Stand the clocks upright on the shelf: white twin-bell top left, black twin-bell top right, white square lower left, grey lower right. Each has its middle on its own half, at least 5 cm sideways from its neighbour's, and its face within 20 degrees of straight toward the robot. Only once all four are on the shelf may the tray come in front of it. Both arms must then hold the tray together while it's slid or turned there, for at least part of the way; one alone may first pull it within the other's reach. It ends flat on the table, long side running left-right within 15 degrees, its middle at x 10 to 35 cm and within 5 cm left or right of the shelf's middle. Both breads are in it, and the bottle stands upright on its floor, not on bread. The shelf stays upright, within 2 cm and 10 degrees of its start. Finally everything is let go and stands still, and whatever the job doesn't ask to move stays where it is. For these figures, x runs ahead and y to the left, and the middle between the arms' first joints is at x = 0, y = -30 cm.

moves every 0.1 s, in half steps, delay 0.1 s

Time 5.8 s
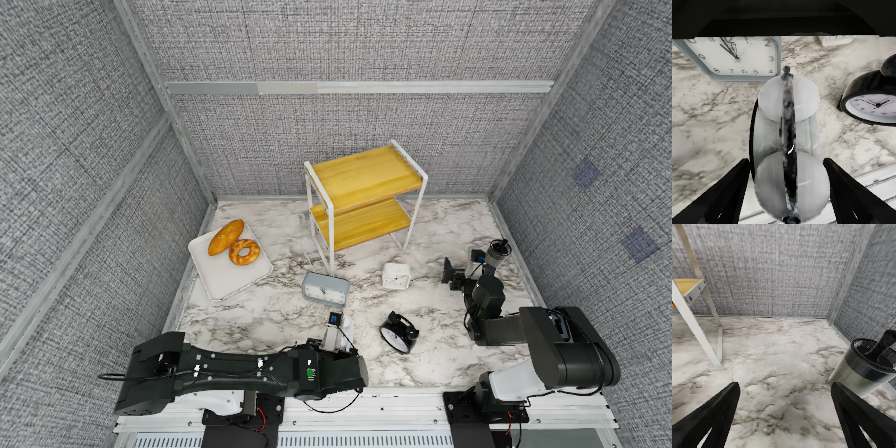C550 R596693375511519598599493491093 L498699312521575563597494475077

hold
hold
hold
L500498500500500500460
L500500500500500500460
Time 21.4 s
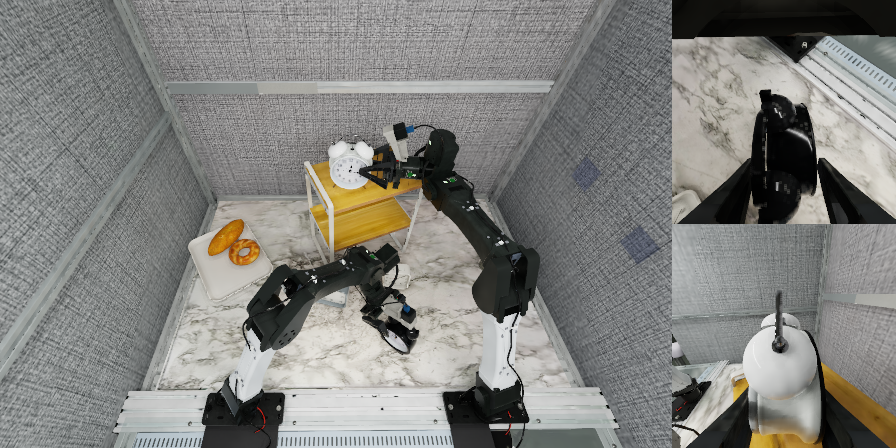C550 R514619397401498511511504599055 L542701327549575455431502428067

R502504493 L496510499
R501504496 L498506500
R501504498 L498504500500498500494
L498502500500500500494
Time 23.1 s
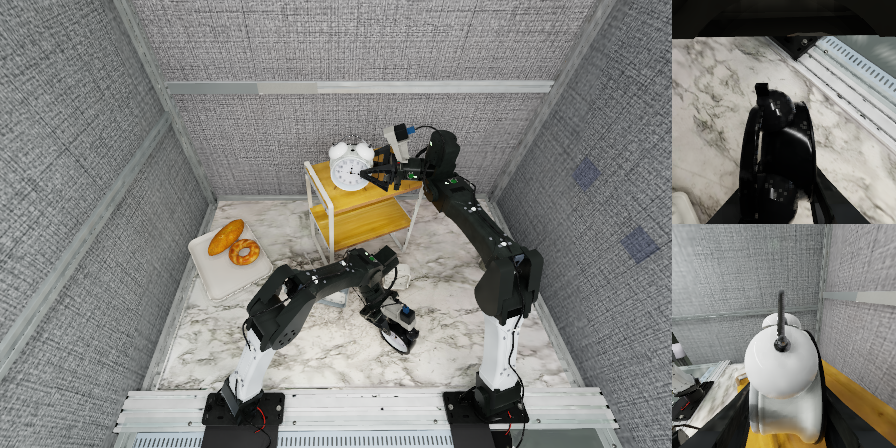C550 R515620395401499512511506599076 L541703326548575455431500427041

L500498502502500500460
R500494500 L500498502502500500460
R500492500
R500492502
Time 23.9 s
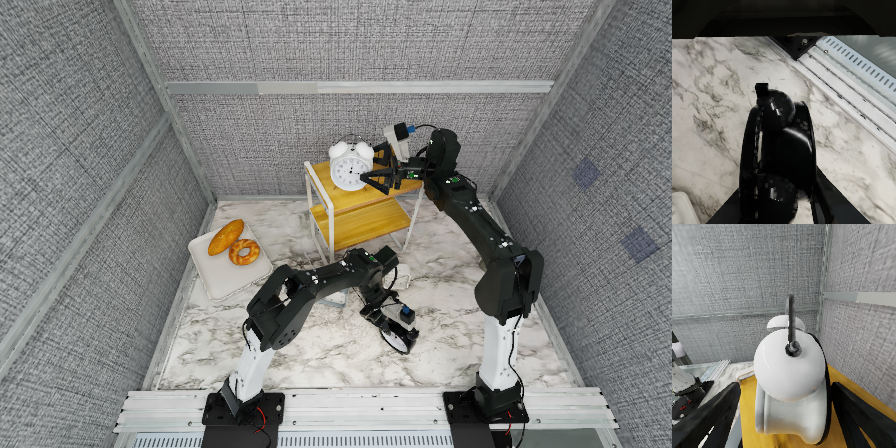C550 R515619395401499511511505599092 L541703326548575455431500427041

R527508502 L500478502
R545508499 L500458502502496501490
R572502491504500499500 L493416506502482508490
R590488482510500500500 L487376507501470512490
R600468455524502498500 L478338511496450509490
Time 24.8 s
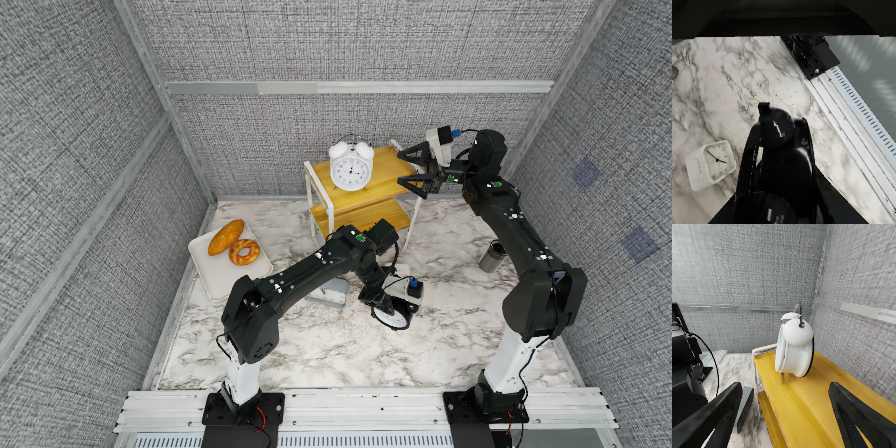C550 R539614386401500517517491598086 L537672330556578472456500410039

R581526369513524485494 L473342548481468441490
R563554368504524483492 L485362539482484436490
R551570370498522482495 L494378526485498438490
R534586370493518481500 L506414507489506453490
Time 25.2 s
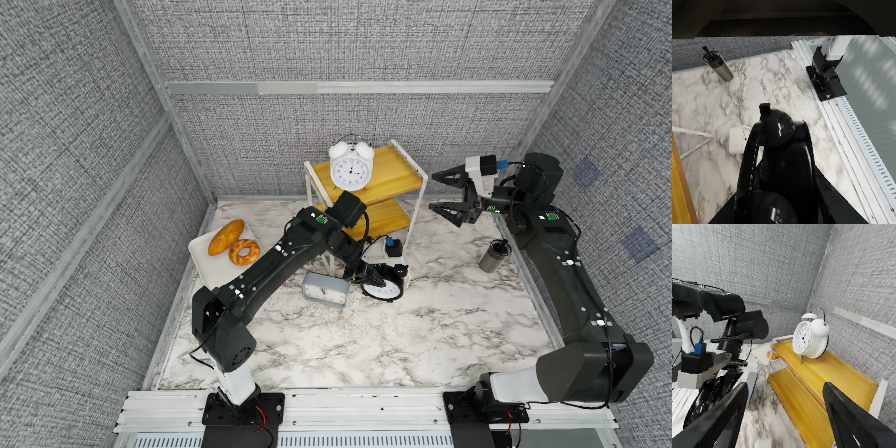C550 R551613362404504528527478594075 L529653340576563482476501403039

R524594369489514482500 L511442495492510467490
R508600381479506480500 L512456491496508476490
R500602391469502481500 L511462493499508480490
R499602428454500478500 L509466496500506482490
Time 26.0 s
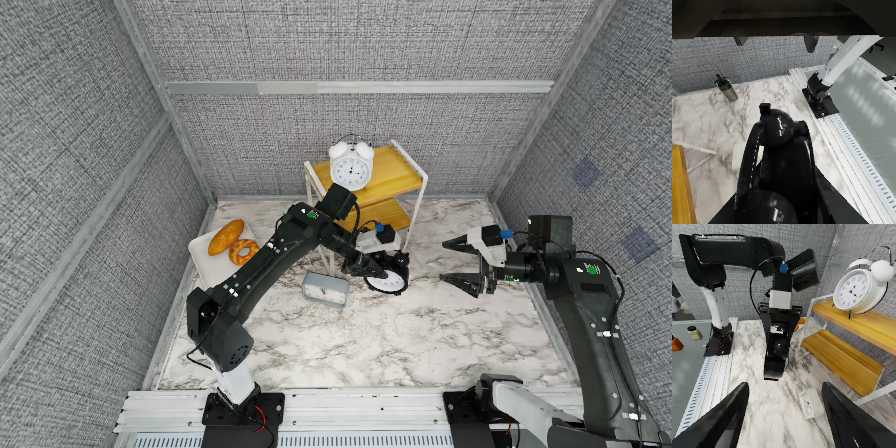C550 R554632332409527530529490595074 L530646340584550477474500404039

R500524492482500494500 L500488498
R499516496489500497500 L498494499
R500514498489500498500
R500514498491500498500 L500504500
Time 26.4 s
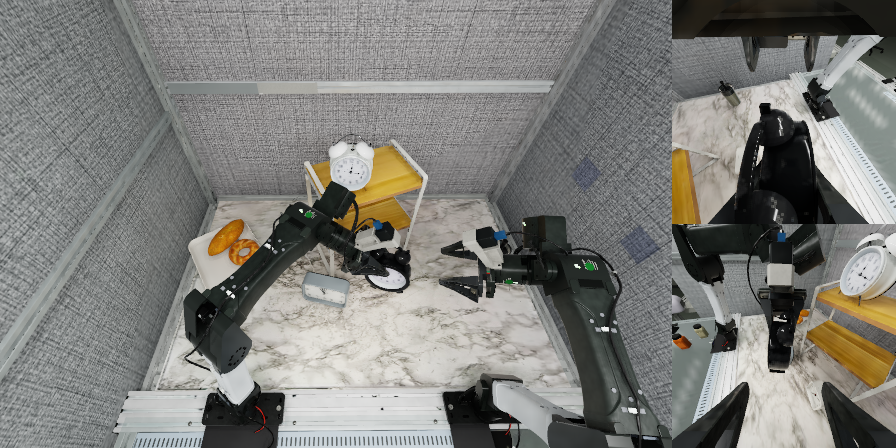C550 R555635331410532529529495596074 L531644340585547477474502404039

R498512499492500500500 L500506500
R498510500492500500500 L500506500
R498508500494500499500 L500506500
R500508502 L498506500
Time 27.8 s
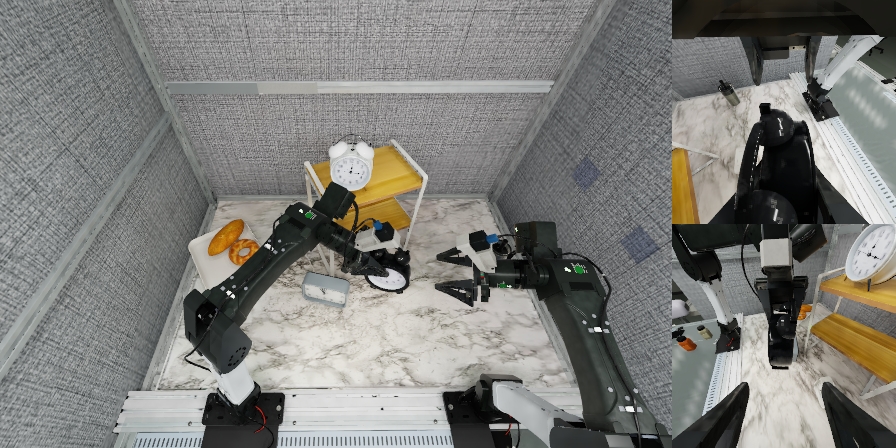C550 R553640331409533527529502596074 L530644340585548477474501403039

R481490507511500518500
R482486509512500518500
R481486507512500518500
R481484507512500518500
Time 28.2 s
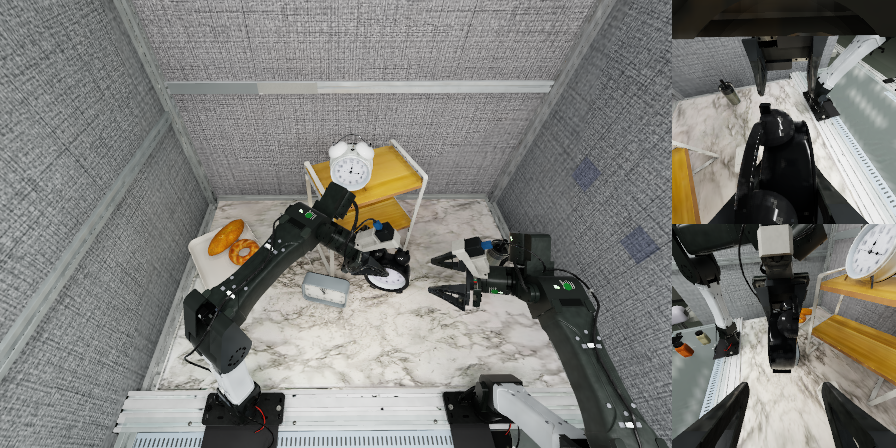C550 R551644331408527529531504595074 L530644340585548478474501403039

R483484506512498518500
R483484506512500518500
R483484508514500517500
R481484505514500517500
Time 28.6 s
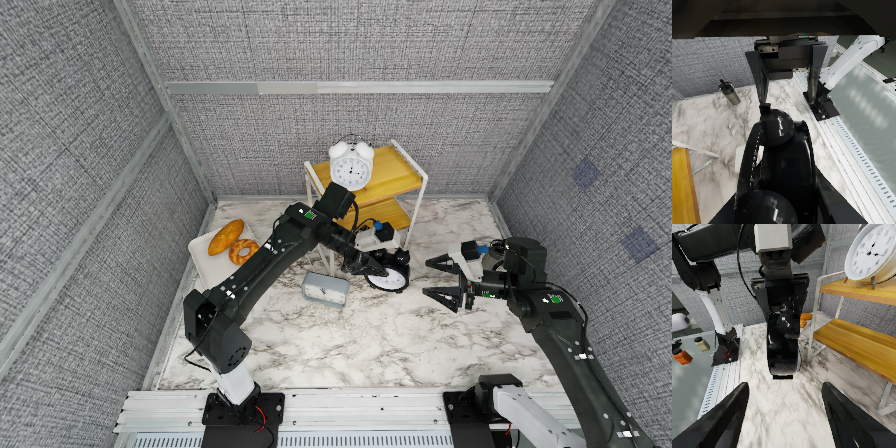C550 R548646331407521529531506595074 L530644340585548478474501403039

R472480513516500515500
R463480517515502511500
R452478524514504509500
R446480532514508507500
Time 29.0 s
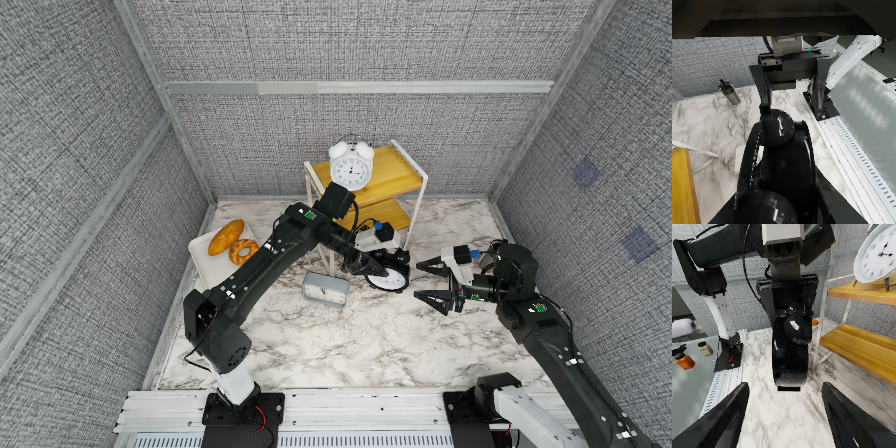C550 R543647330405515526528506596074 L530644340585548478474501403039

R457482533512510505500
R469482534512512505500
R489480530514512505500
R495480522514510505500
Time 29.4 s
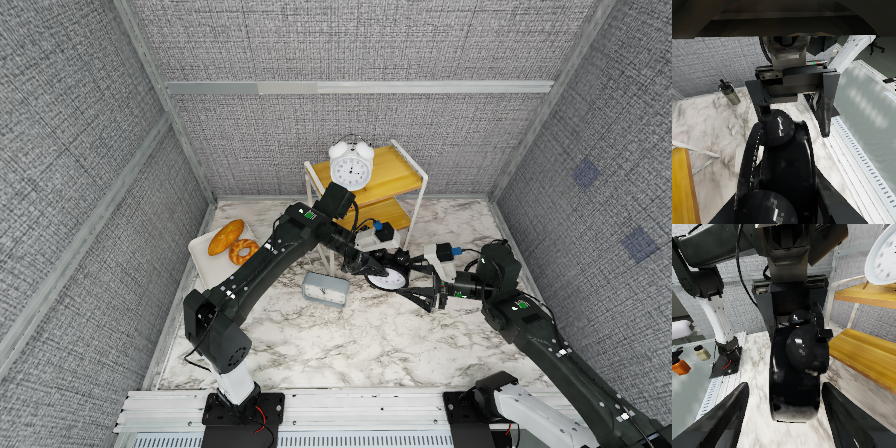C550 R535648333405514527528506596074 L530644340585548478474501403039

R500482516511506503494
R500484510511504503494
R500484510509504502500
R500484508509504504500
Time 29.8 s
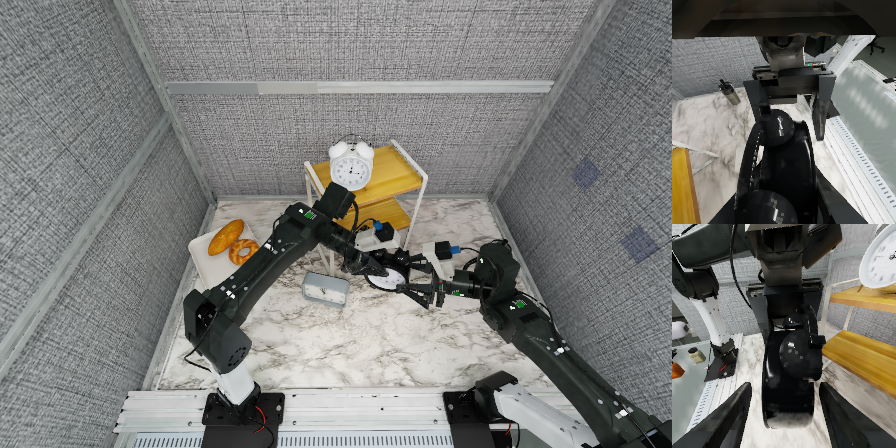C550 R535647334405513529530505595069 L530644340585548478474501403039

R502486508509502502500
R501490504507502502500
R500494502504500501494
R500498502502500500494
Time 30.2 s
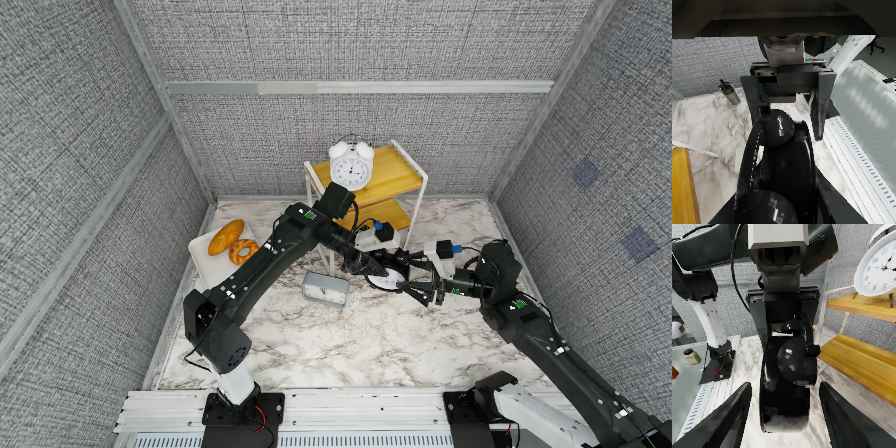C550 R535646335405511530531502595067 L530644340585548478474501403039

hold
hold
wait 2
R500500500500500500495
R500500500500500500495
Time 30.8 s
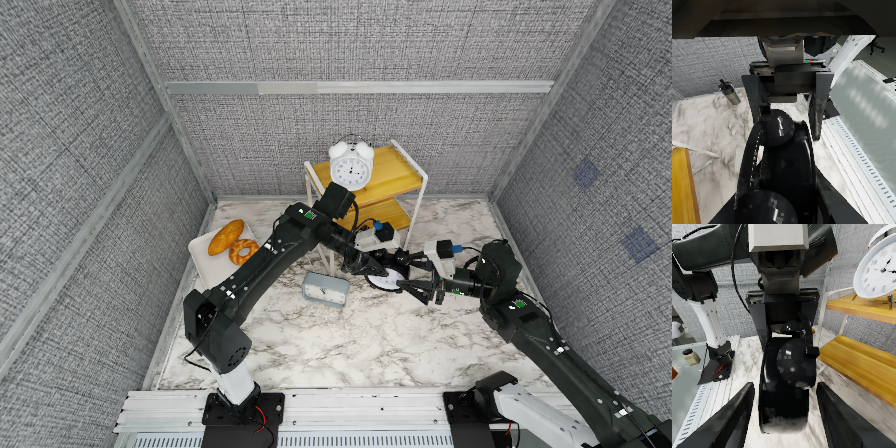C550 R535646335405511530531502595062 L530644340585548478474501403039

hold
hold
hold
hold
R500500500500500500460
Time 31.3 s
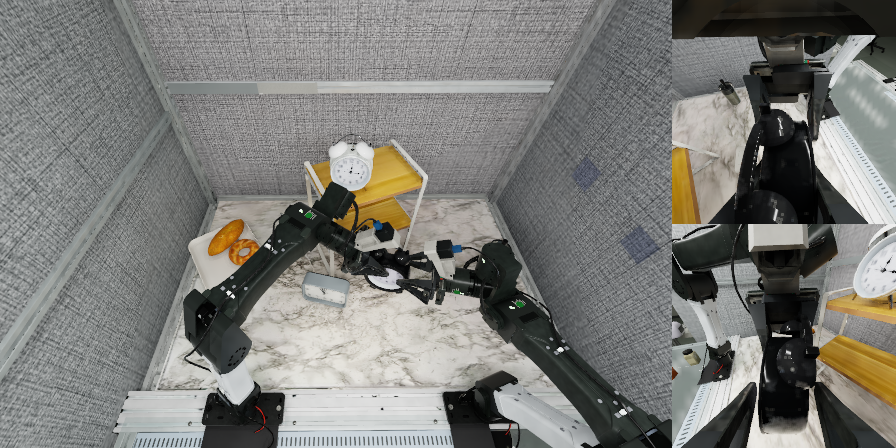C550 R535646335405511530531502595059 L530644340585548478474501403039

R500500500500500500460
R500500500500500500461
R500500500500500500462
R500500500500500500462
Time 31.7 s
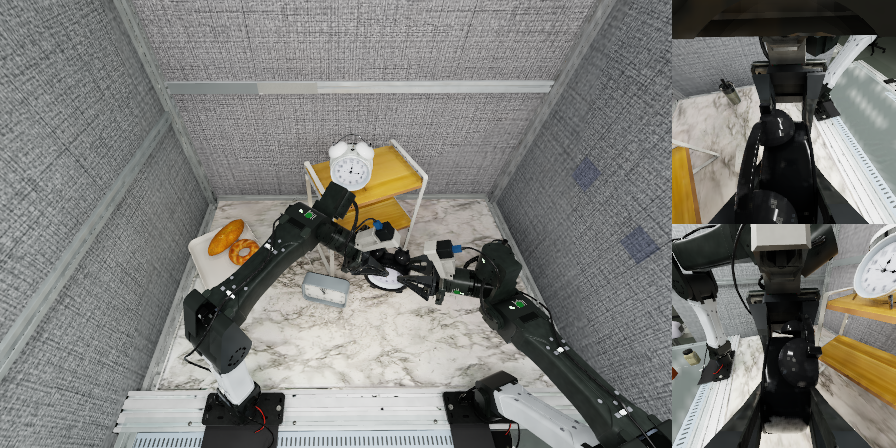C550 R535646335405511530531502595040 L530644340585548478475501403039

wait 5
L500500498500502500528
L500500498500502500528
L500500498500502500525
R500494500
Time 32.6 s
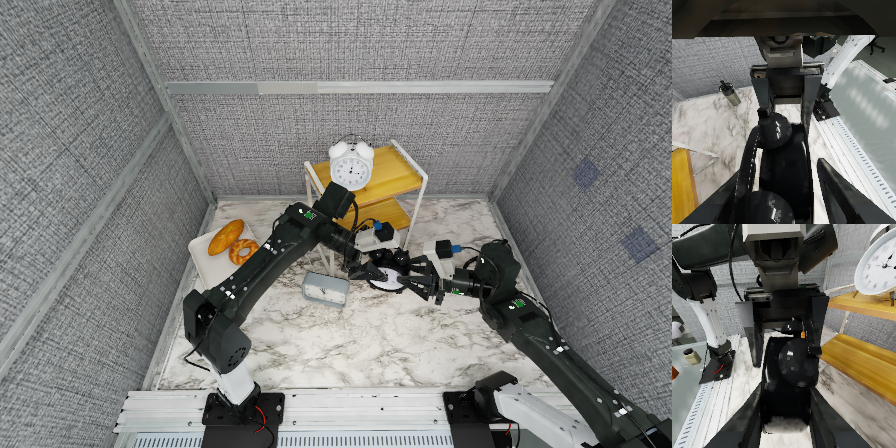C550 R535646335405512530531503595040 L530644340585547478474502404066

R501492498 L499504502
R501492498
R500490498 L499502504
R500490498 L499504504
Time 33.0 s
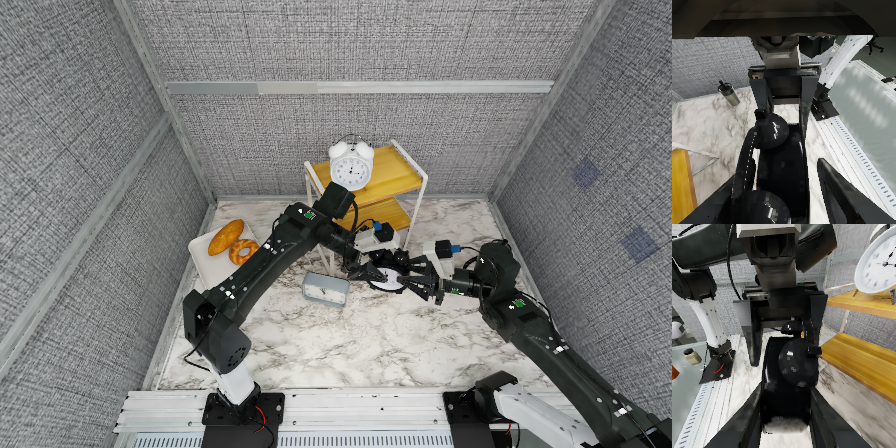C550 R535647335405512530531503595040 L530644340585548477473502404066

R500488498 L486496510499494502500
R502488500 L470490513497492503500
R513482513504506501490 L443480520501484504500
R527478528506514499490 L419470524505480503500
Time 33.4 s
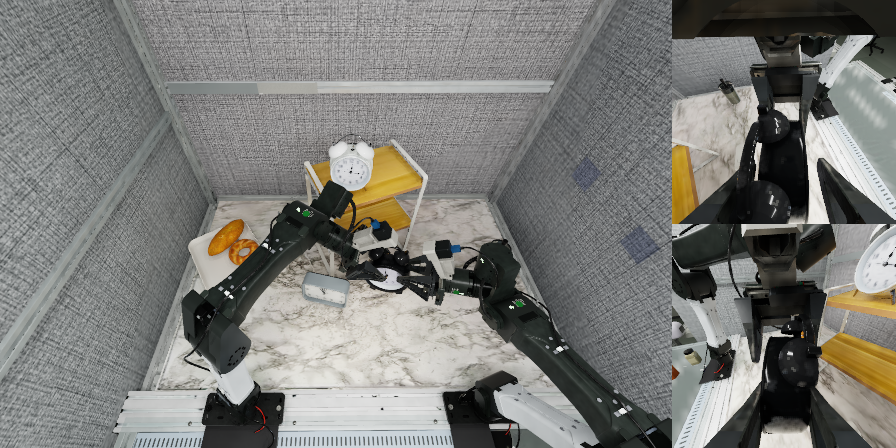C550 R535647335406512530531503595040 L528643341585548479475500403066

R557458556507524494490 L400494522521480509500
R579442578506532492490 L390526521531482517500
R585418595506532490490 L385584520534486529507
R573412587502520491490 L386624530536488539507
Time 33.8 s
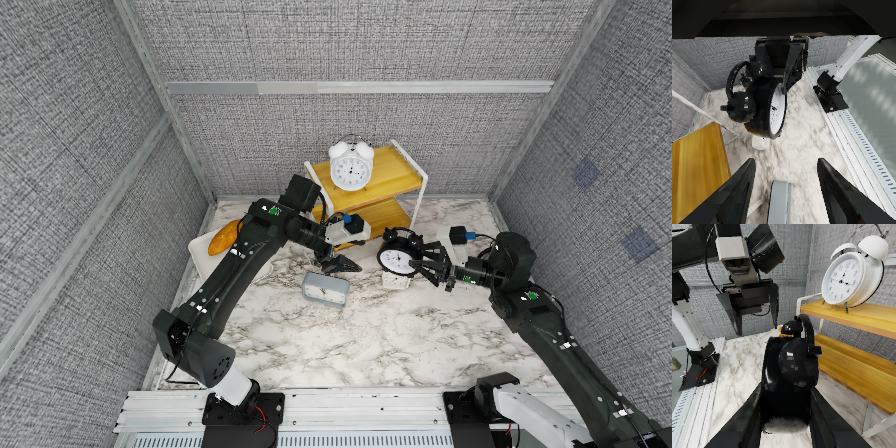C550 R544639345411512544544498590040 L513640344586550493485511402067

R532396574503494497490 L392650547527492545508
R503386563504476501490 L397654560520496547505
R475384558506462507490 L402650571504506552500
R462386556506456509490 L402656573490514560500
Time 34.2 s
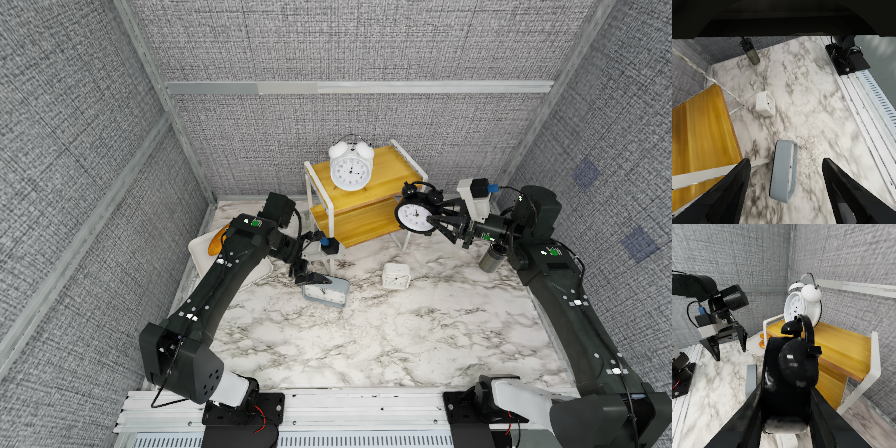C550 R551621362413511548547492588040 L496657349576565503487520403076

R466398562506458509490 L405654568473518566500
R474406570504464509490 L405638556465518568500
R493432580498478509490 L419600532469514557500
R512450592494488508490 L433576512472508546500
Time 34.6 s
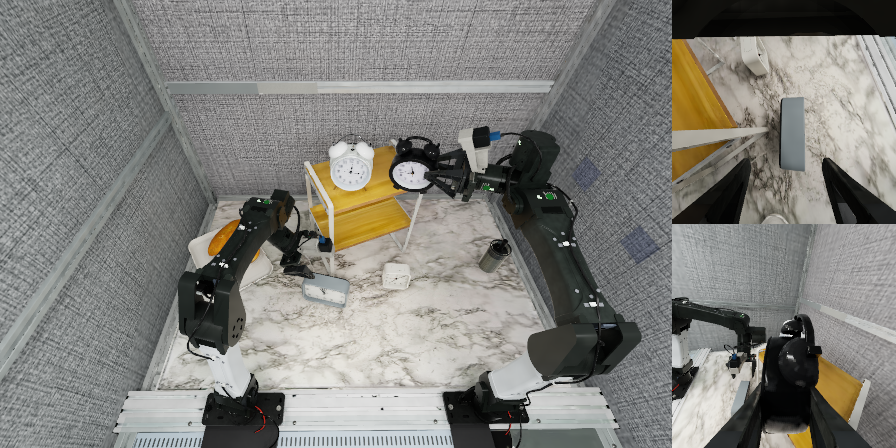C550 R548602376406504534533485593040 L486678363556582492477506403076

R524486607486496510490 L451548491479504532500
R532516622482502511490 L464530486485502522500
R509560613476498510490 L474524486487500515500
R482582603478492510490 L479522489489500513500
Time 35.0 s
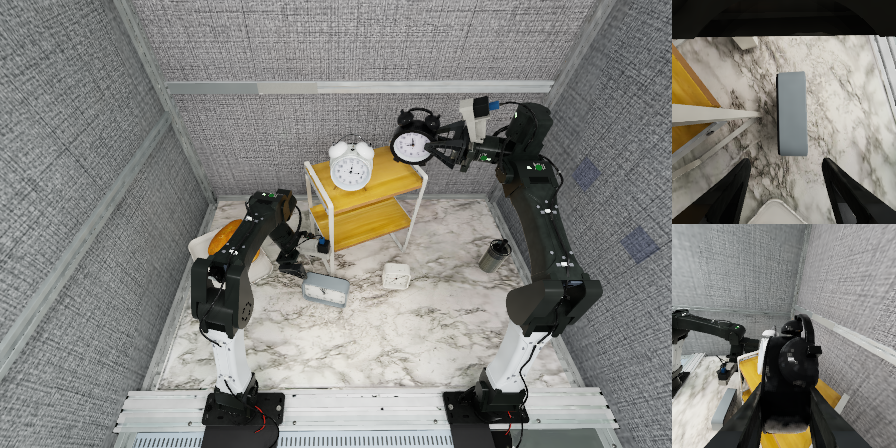C550 R550599394405500532532487594040 L481683364546588486474498403076

R461576567482486509490 L480522493488498511500
R450560539489482507490 L482522492488498511500
R455532511495484505490 L484520494490498509500
R469516499499488502490 L488514495493500506500
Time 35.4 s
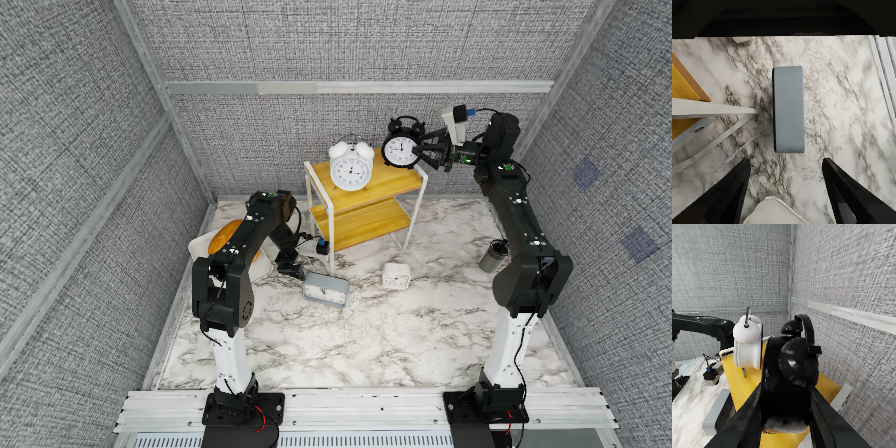C550 R547612406404499529529497596040 L480685364543589484474495404076

R486512501497492503490 L495506497
R493514504494496501490
R493518506492496500490
R494522508492498500490
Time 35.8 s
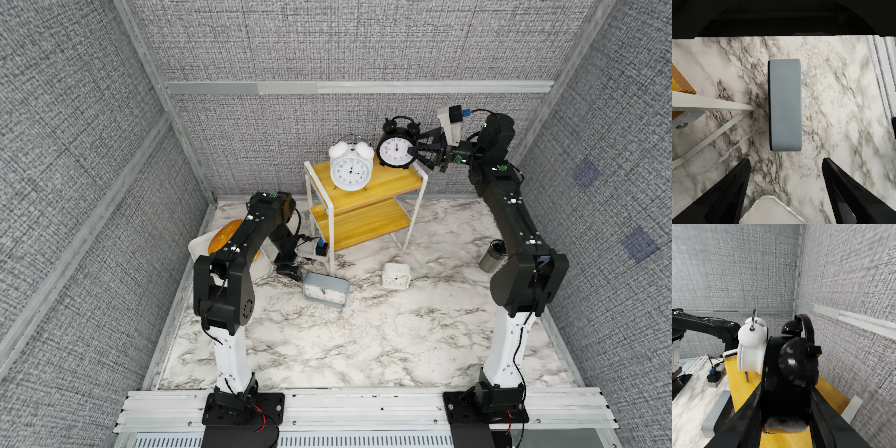C550 R545611405403498525526494597040 L478686363541589482475492404076

R494522508490498500490
R494522510490498500490
R494520508492498500490
R496518507492498500490
R497510503
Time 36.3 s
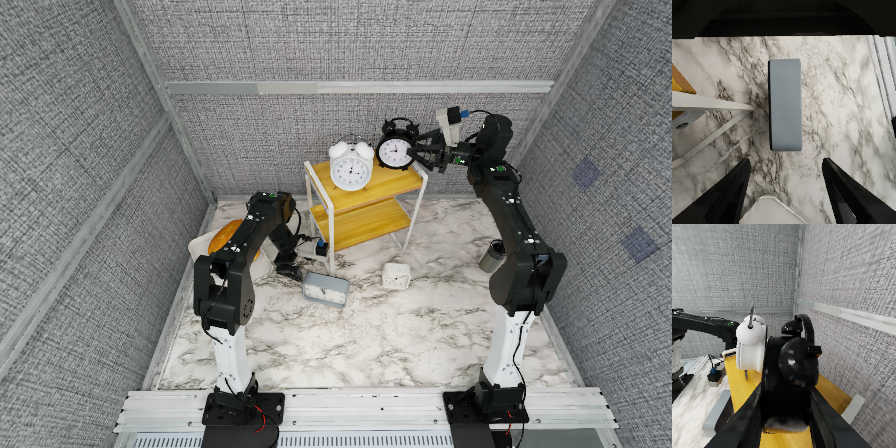C550 R544613406403498525525496597040 L478686363541589482474492404076

hold
hold
hold
hold
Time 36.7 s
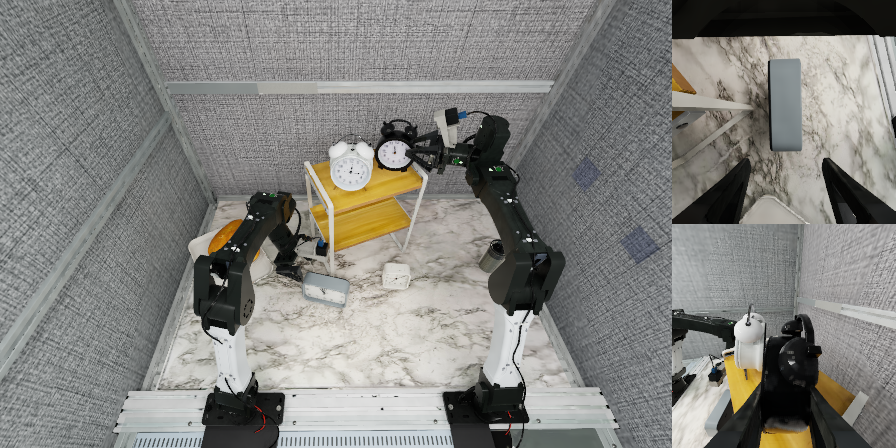C550 R544614407403499524524498597040 L478686363541589482474492404076

R500496498
R500496498
R500496498
R500496498
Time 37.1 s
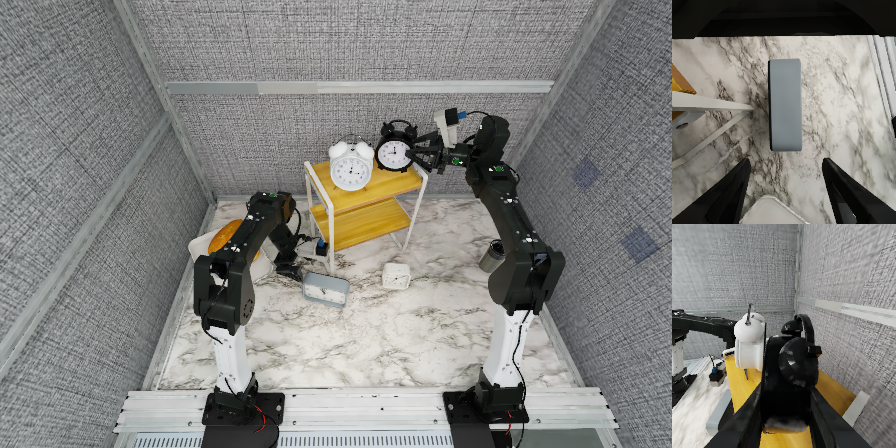C550 R544614407403499524524499597040 L478686363541589482474492404076

R500496498
R501496498
R500498498 L506512499
R500502498 L510522498
R500512498 L521550493
R500520498 L529572485
R499524496 L537576483
R498512492506500501490 L537566491
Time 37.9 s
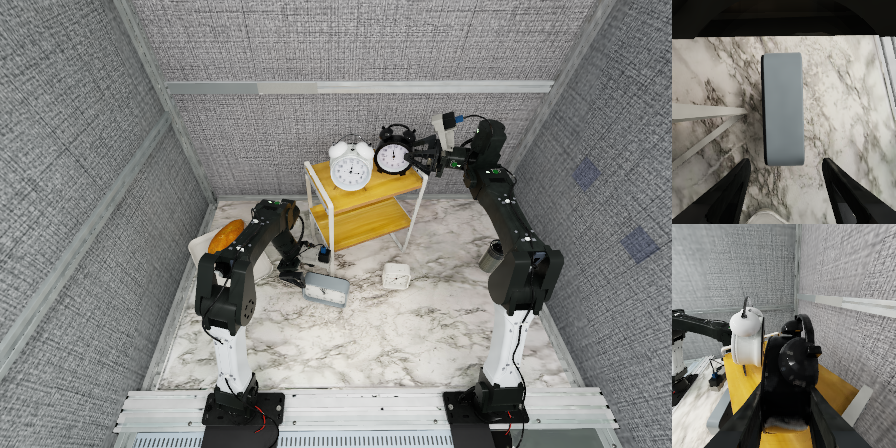C550 R544619408403500524524502597040 L480694361540589479473490404077

R499500488511500502490 L527542502508494498500
R499502488506502501490 L520526505507494496500
R498502490 L512512505505494497500
R498502492 L509504502
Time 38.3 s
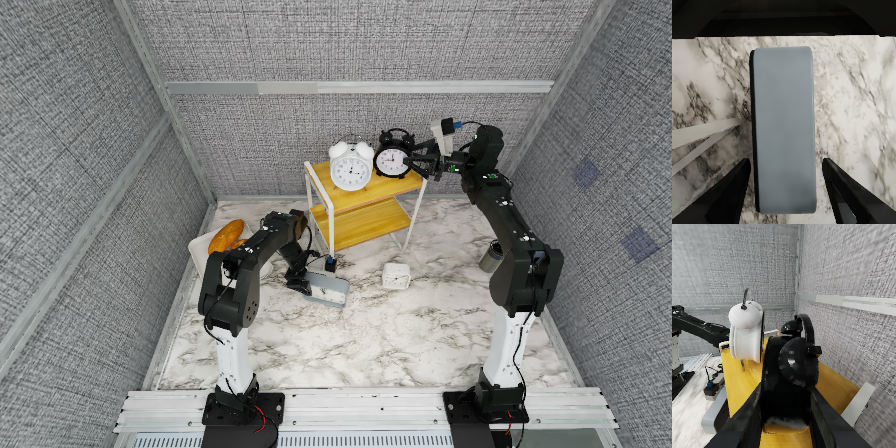C550 R544620407403499524524498597040 L484702360540590481474491404077

R498502492 L507500496501496498495
R498502492 L505500495500498498495
R498502492 L506500492
R499502494 L504500491
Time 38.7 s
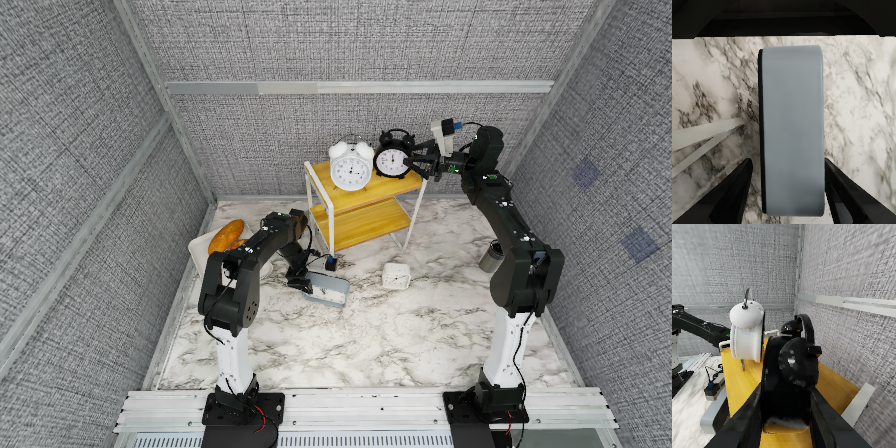C550 R544620407403498524524497597040 L484702361540590482474492404072

R499502494 L504500491
L503496495
L504492499502498500495
L502492501504500499495
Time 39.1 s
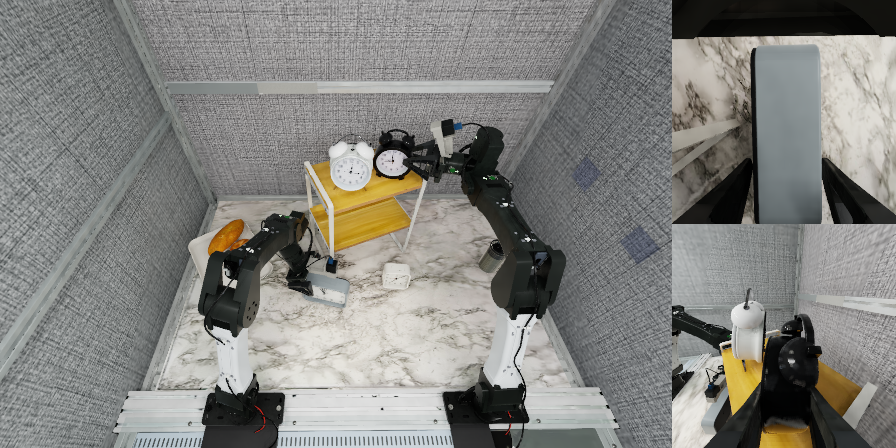C550 R544620406403498525525498597040 L484703360540589481475491404071

L502492501
L500494500
hold
hold
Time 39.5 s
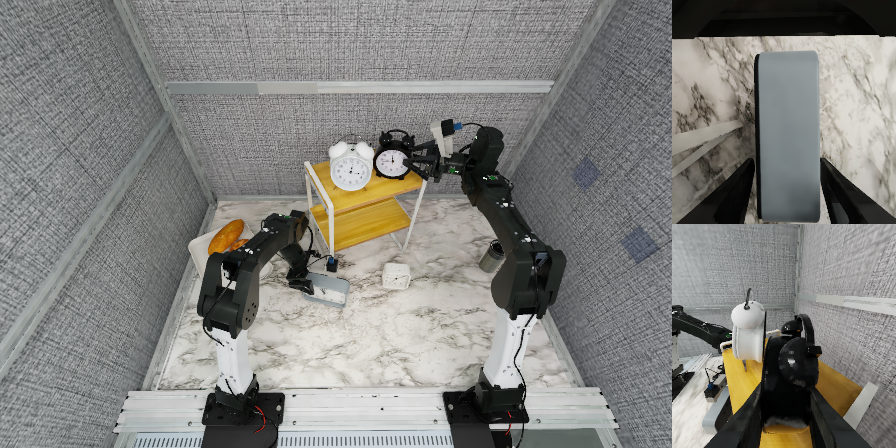C550 R544620406403499525525498597040 L485702360541590482475492403068

L500502500498500500494
L498502500498500500494
hold
hold
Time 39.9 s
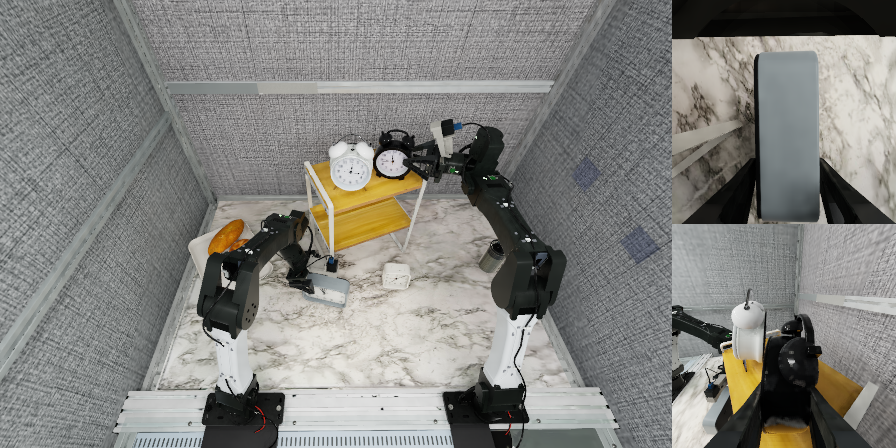C550 R544620406403499525525498597040 L485702360541590482475492403063

hold
hold
R500500502500500500538 L500500500500500500460
R500502502500500500538 L500500500500500500460
R500500502500500500532 L500500500498500500460
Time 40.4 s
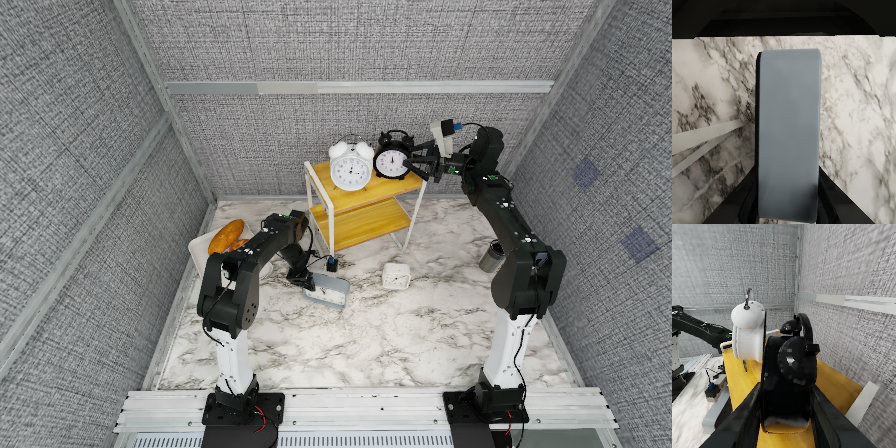C550 R544621406403499525525499597059 L485702361541590483475493403045

L498502499498500500460
L498502500500500500460
hold
hold
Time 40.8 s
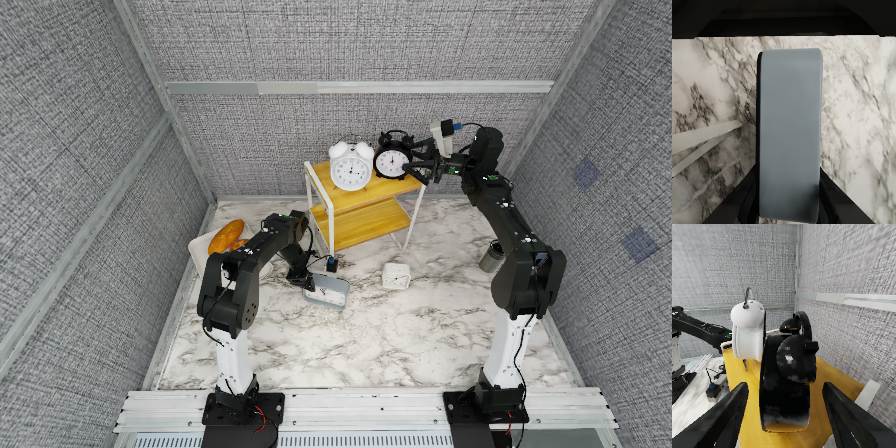C550 R544621406403499525525500597076 L485702360541589482475492403045

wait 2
R504496501 L500500502
R510498500
R528498495 L502482501500498498490
R546500493 L504466501501498496490
R558496478506504499500 L513438493500486482490
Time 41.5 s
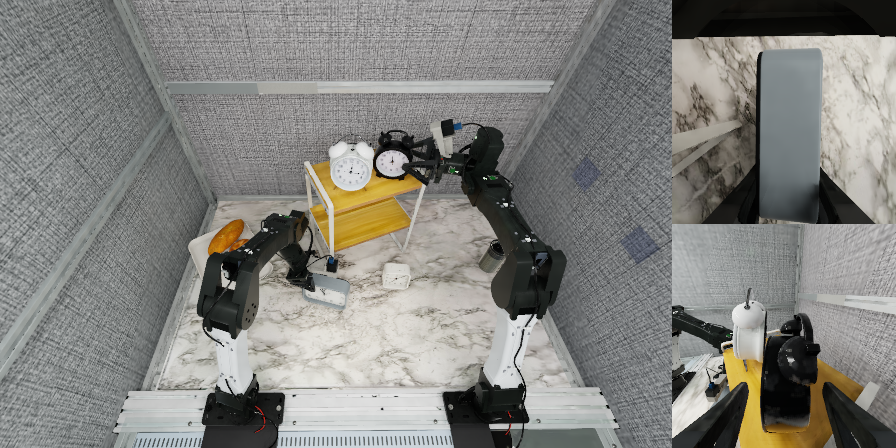C550 R544621406403499524524499597076 L485701360541589482475492403045

R572486464512508499500 L521416487498476467490
R548468433530516497500 L529404474496464450490
R517454409547522497500 L533400465493458438490
R482468391556524493500 L532422470493466444490
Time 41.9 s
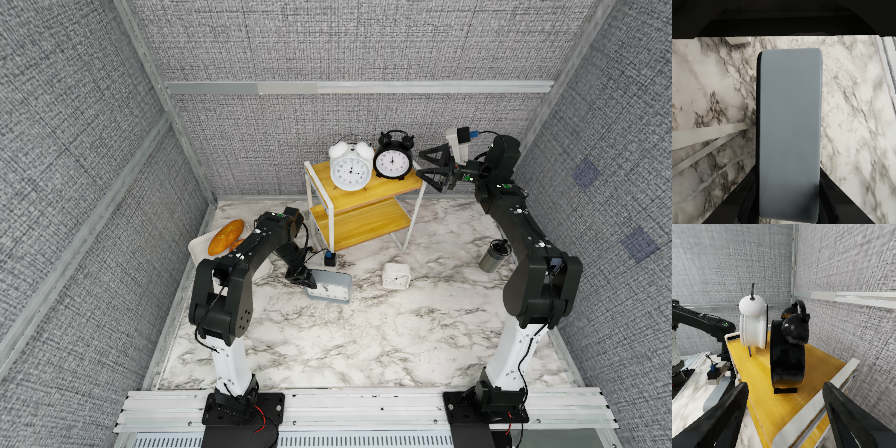C550 R553623401404499530530497595076 L486693358553584486484493401045

R460484388562526491500 L531440484495476454490
R452530403554522487500 L527458500500486467490
R455568418548518484500 L519468504503490477490
R465608443535512481500 L514470505504494483490
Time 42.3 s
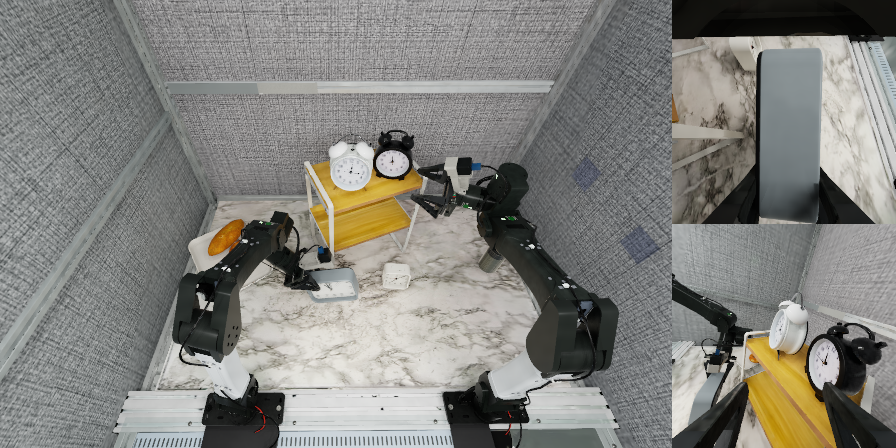C550 R546623380406495535535472589076 L488688355567574490494491401045

R473632455526506479500 L511470503504496485490
R472642460514496480500 L509470502505496486490
R471644458504488481500 L507472502505496486490
R463640451486480485500 L506476501503496489490
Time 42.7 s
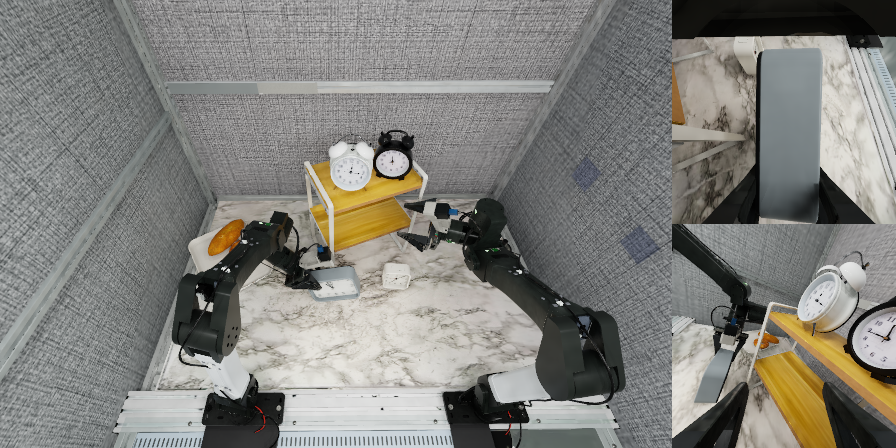C550 R540645370406502534531463588076 L489687355569571491496492400045

R456642447472476486500 L506484501502498493490
R448650439449472486500 L504496499
R446656429431470486500
R454632431431474486500
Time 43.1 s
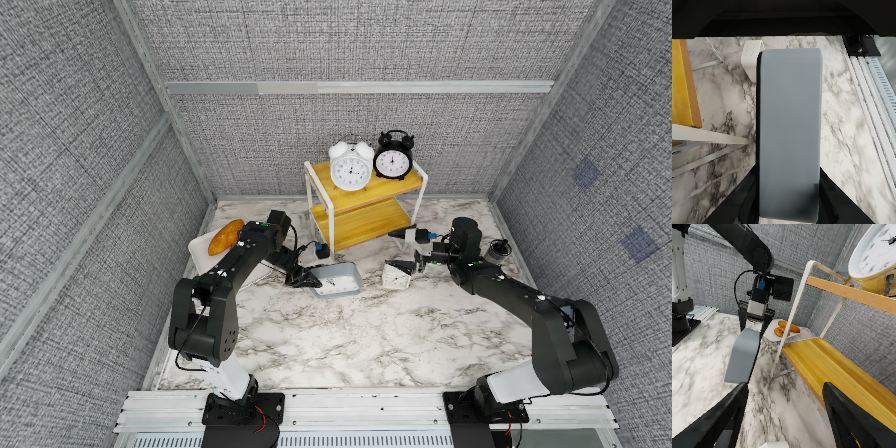C550 R532665362403513522518474595076 L490684355572569493497493400045

R466612434435478487500
R482574453453486491500
R494548466466490494500
R501530477477494497500
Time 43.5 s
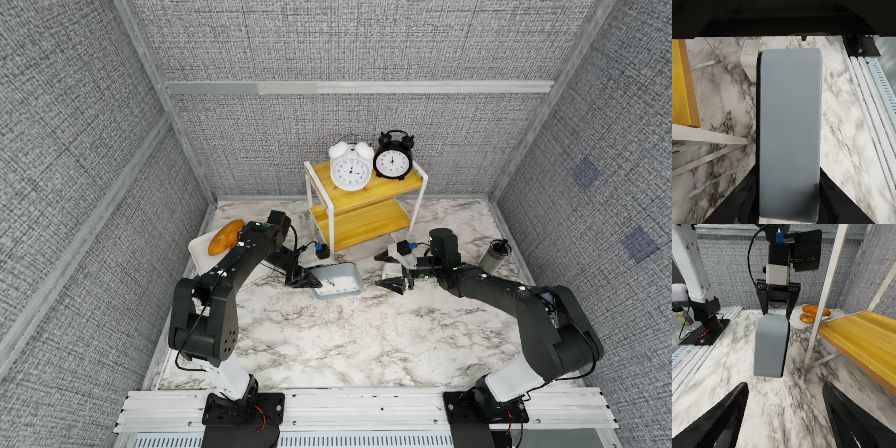C550 R526678354403522508508498600076 L490684355572569493497493400045

R502524481483494498500
R500520484485496499500
R501518485488496501500
R501518485488496501500
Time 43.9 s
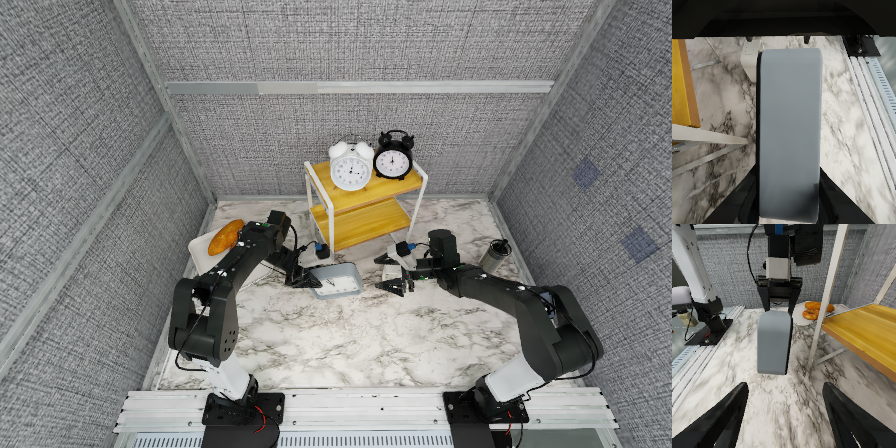C550 R527680353403523507508502600076 L490684355572569493497493400045

R499516488490496500500
R500510492494496499500
R499504494
hold
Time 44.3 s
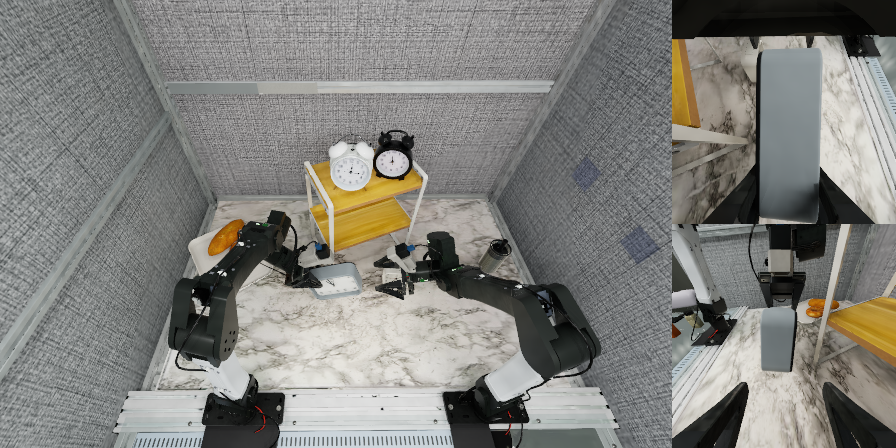C550 R527682352403523504506506600076 L490684355572569493497493400045

hold
hold
hold
hold
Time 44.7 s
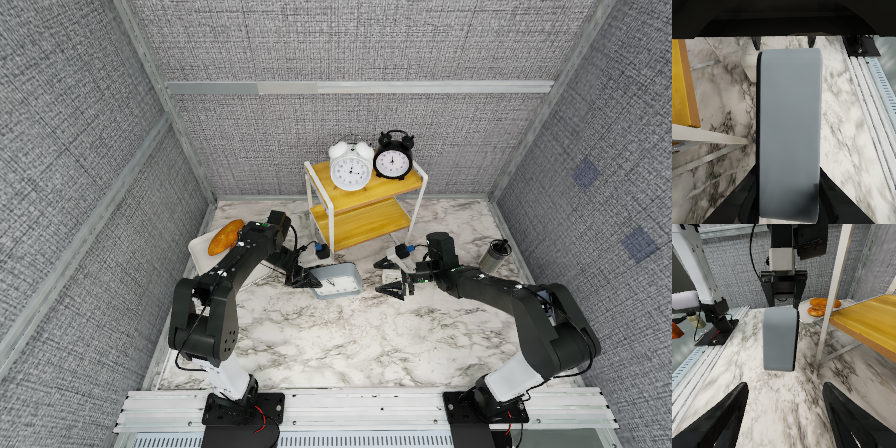C550 R527682351403524504505507600076 L490684355572569493497493400045

R490500502500502500500
R480502501
R456508498498504499500
R438514501495508497500
R431518504495512497500
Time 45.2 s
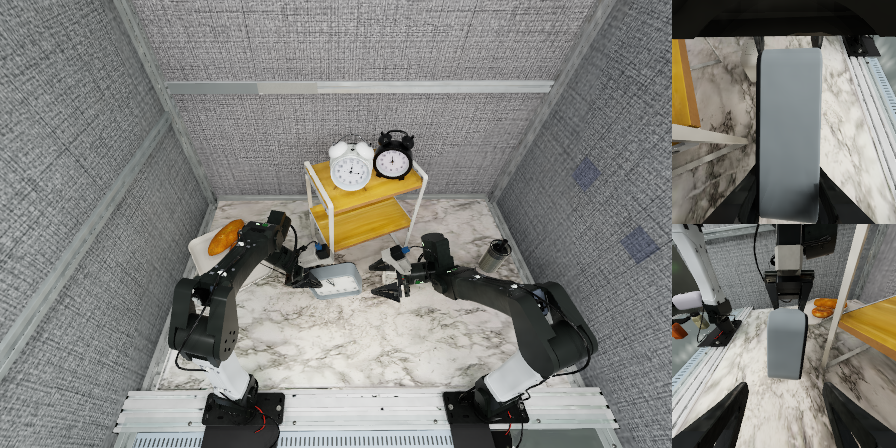C550 R522682349403524500502509600076 L490684355572569493497493400045

R431516513496516499500
R449510521500518500500
R467502525502518501500
R486494526504516501500
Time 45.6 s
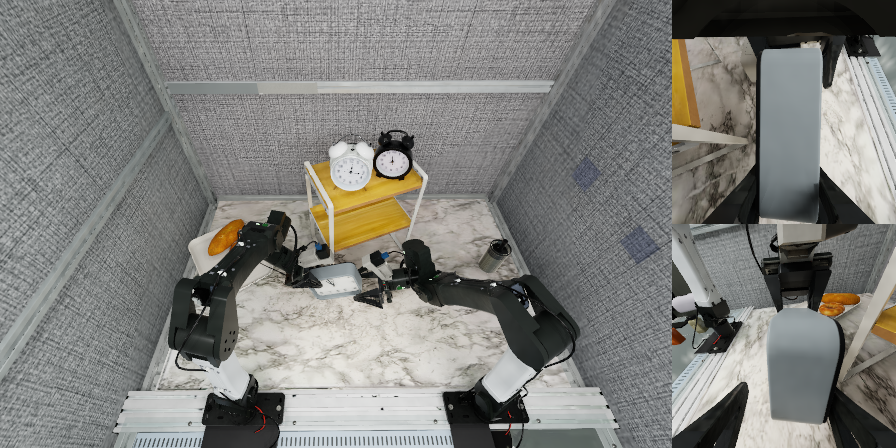C550 R511686346403525499503513599076 L490684355572569493497493400045

R496492526504514501500
R499494521504510501500
R498494519504508501500
R498494519504508501500
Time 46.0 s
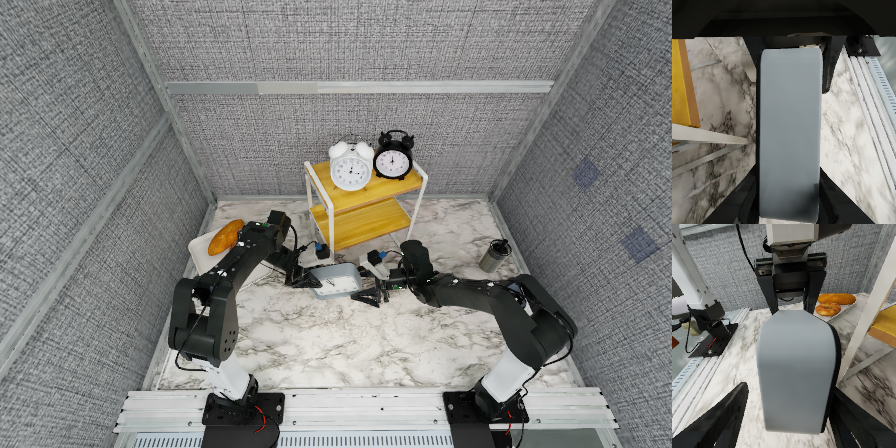C550 R510686348403526502505513599076 L490685355572569493497493400045

R498492517504508501500
R499492515504508501500
R499492513504504501500
R500494508
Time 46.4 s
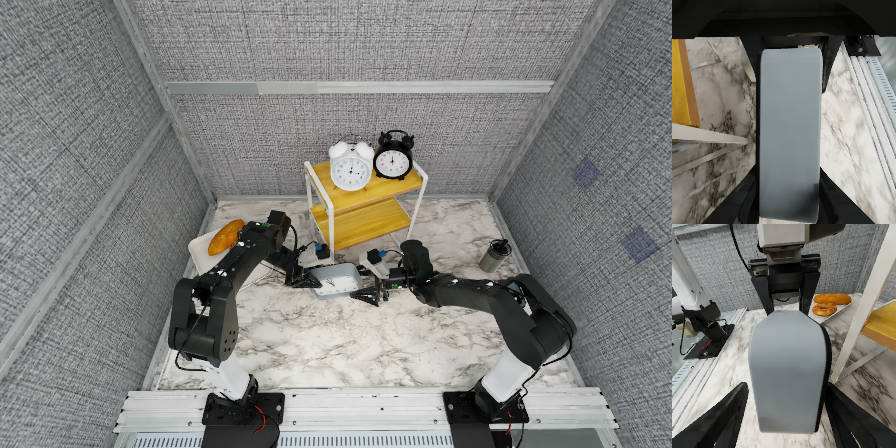C550 R510686349403526505508512599076 L490685355572569493497493400045

R499496504
R501494504502500501492
R500496502502500501492
hold
